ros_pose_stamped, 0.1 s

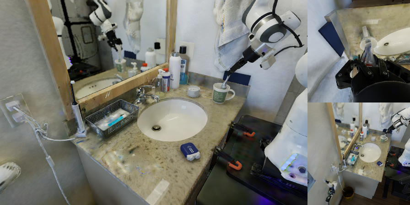R 333 -366 188, 57 -3 -82, 6 100 1, 54. Camera 116 584 516, 54 -67 -51, -78 -63 -1
pose: {position: {x: 0.3330, y: -0.3660, z: 0.1880}, orientation: {x: 0.027, y: 0.953, z: -0.006, w: 0.302}}
gripper: {position: 0.0542}

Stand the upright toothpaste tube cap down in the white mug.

pose: {position: {x: 0.3379, y: -0.3723, z: 0.1599}, orientation: {x: 0.028, y: 0.953, z: -0.010, w: 0.302}}
gripper: {position: 0.0153}
